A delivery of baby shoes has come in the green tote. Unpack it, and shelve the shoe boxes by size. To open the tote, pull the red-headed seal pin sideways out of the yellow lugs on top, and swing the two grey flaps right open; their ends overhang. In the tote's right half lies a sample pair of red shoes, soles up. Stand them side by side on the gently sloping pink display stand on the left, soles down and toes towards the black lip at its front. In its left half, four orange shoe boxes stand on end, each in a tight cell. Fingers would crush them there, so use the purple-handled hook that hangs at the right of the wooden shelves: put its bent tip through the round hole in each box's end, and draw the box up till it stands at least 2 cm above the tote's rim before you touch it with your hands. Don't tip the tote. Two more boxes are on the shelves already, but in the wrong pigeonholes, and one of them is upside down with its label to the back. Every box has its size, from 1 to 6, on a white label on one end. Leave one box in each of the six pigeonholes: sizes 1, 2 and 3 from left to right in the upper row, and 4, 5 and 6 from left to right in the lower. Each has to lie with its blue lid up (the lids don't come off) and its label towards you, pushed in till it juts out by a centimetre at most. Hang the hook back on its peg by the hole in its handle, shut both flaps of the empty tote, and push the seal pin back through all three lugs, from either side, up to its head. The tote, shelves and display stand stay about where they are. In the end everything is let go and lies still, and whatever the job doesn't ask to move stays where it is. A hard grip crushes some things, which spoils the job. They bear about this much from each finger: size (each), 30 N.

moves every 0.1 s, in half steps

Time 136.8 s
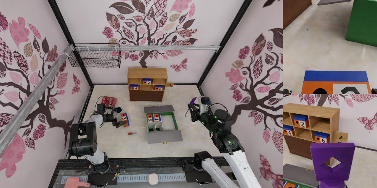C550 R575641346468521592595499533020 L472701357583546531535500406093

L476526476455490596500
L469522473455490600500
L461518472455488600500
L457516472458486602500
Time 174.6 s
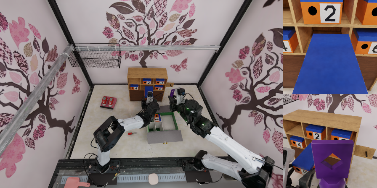C550 R549641362468519593594500533020 L518674385501519598600499499064

hold
L489504506498498500500
L478502514498496500500
L469502519498494500500
L465502524498492500500
L476502516
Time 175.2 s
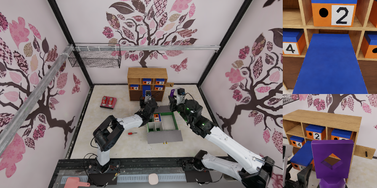C550 R549641362468519593594500533020 L514674388497519598600499503064

L489502506
L505506519496504503500
L512508539492510503500
L515508570492512503500
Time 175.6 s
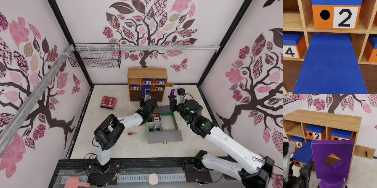C550 R549641362468519593594500533020 L514674392497520598600499503064

L517508593490514504500
L515508595492512503500
L518508586492512501500
L515510567494512501500
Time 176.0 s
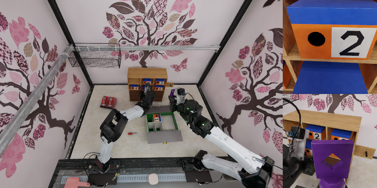C550 R549641362468519593594500533020 L514674408498521598600499502064

L514510552496510501500
L508512539496508501500
L507512531498506500500
L505508517
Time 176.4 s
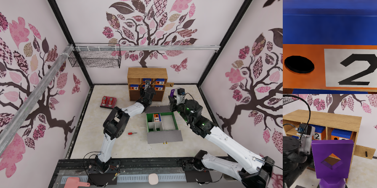C550 R549641362468519593594500533020 L515675414499522598600500501064

L506504509
L505500503
L505500503
L507500503
L507500503
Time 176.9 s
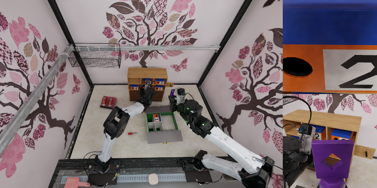C550 R549641362468519593594500533020 L515676415500522598600500500064

L505500503
hold
hold
hold
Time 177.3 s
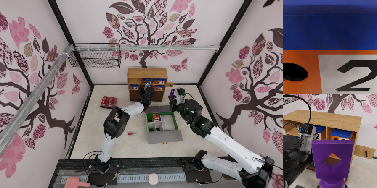C550 R549641362468519593594500533020 L515676415502522597600499498064

L500502500498498500514
L500502500498498500508
hold
L499512496
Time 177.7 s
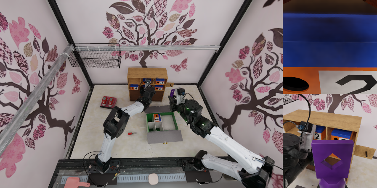C550 R549641362468519593594500533020 L516674416502521598600499499072

L499516496
L499514496
L499512496
L499508482500498500500
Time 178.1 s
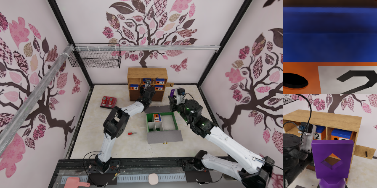C550 R549641362468519593594500533020 L515675416501522597600499499072

L501502467
L498498448
L499478431
L505460404502512498500
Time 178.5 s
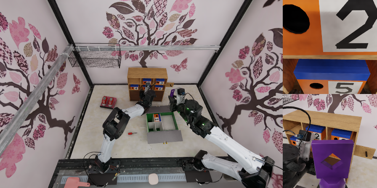C550 R549641362468519593594500533020 L515680410500525597600501500072

L510456387498522500500
L510454387496544501505
L513456395492562503505
L514470398491580506508
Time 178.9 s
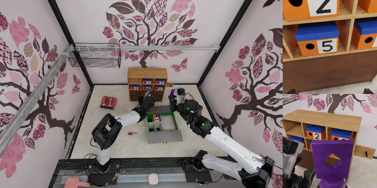C550 R549641362468519593594500533020 L517678391519531593598503479077

L514484400489592508505
L514492397493598505508
L517494390494602503506
R488502500505504503500 L520490383500606498508
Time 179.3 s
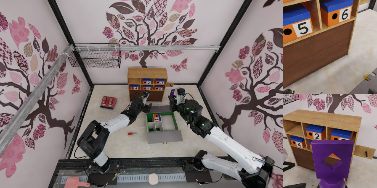C550 R549641362468519593595500533020 L515679379553539575581503442087

R478506502507506507500 L519484379505608493505
R447530498509506509500 L515480376510608486505
R422560492508506509500 L512480373515608479500
R420580493505504507500 L510480373518604475500
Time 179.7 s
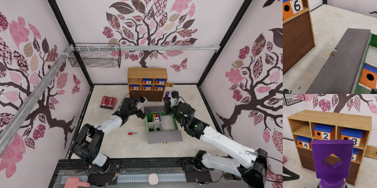C550 R539647360466516593594500534020 L514682365582537544548498412093

R434576494503504508500 L505476378522600470500
R467558497506506509500 L518478400520582471500
R483546497508504509500 L528488421516564473500
R493546497505504505500 L538502443509542482500
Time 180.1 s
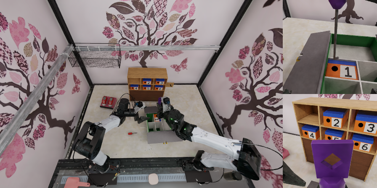C550 R532657360466517593594500534020 L516681356595526517518498402093

R497550496500502502500 L537504464507524491500
R497534496 L528494475507516493500
R499520494 L516488483507510495500
R499510494 L505486491507506495500
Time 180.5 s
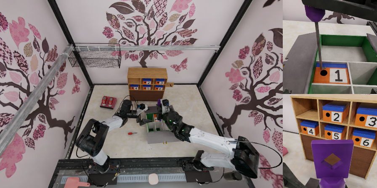C550 R532662360467516593594500534020 L520684352597524509510498400093

R499512494 L503484491507506495500
R501514494 L503484491505506495500
R501514494 L503484491505506495500
R501514496 L503486491505506495500
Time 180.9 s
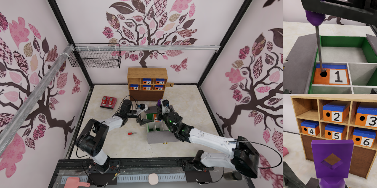C550 R532663360467516593594500534020 L521683352597523508509499400093

R502508498 L501488492503504495500
L501492494
L499494496
L499498496
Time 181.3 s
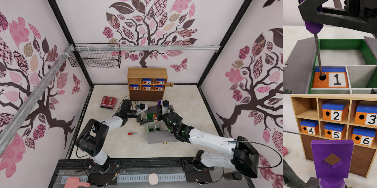C550 R532663360467516593594501533020 L521682351597521507507500400093

hold
hold
hold
hold
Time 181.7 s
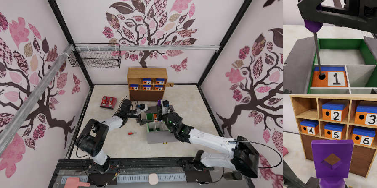C550 R532663360467516593594501533020 L521682351597521507507499400093

hold
hold
hold
hold
